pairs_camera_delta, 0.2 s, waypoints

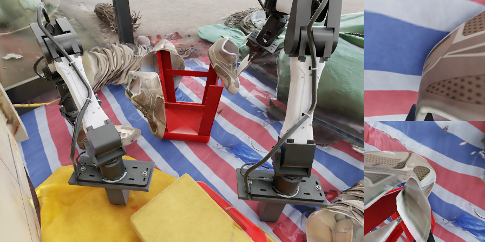R 258 -232 940, -24 49 84, 81 57 -11, 3. L -405 30 991, 7 88 47, 74 27 -62, 6. Camera 734, 0 -75 -66

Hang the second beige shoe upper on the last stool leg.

R: position x=+0 y=+0 z=+0 rotation rx=+0.0 ry=-0.1 rz=+0.1 grip=-3 | L: position x=-4 y=-23 z=-11 rotation rx=+1.5 ry=-0.3 rz=+0.9 grip=-6
